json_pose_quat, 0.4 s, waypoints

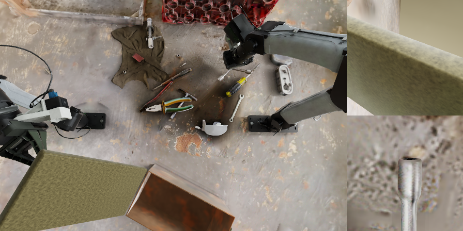R 255 -229 45, 18 2 -98, 27 -96 3, 10. L -130 265 376, -72 -69 -6, -4 -4 100, 0. Camera -82 -3 715, 16 2 -99, 2 -100 -2
{"right": {"position": [0.255, -0.229, 0.045], "rotation": [0.004, 0.987, 0.135, 0.092], "gripper": 0.010}, "left": {"position": [-0.130, 0.265, 0.376], "rotation": [0.631, 0.668, -0.286, -0.271], "gripper": 0.000}}

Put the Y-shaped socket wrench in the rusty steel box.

{"right": {"position": [0.133, -0.155, 0.126], "rotation": [-0.083, 0.946, 0.282, 0.139], "gripper": 0.000}, "left": {"rotation": [0.631, 0.668, -0.287, -0.271]}}
